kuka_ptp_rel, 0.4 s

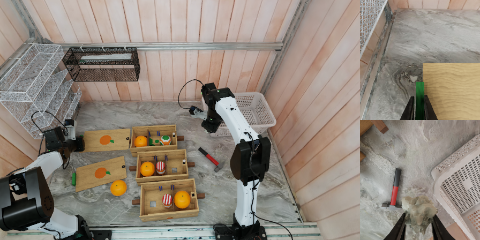R joints 14 116 115 -80 5 -43, 412 -220 170, 17 -5 -98, 82 -54 17, 34. L joints 20 88 47 1 12 11, 408 413 103, 77 6 -64, 6 -100 -2, 11. Camera -119 -62 882, 63 -1 -77, -2 -100 0

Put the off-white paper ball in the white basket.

R: PTP_REL {A1 -9.84, A2 9.22, A3 11.16, A4 6.17, A5 -1.50, A6 4.41}
R: GRIP(31.0)
L: GRIP(4.4)
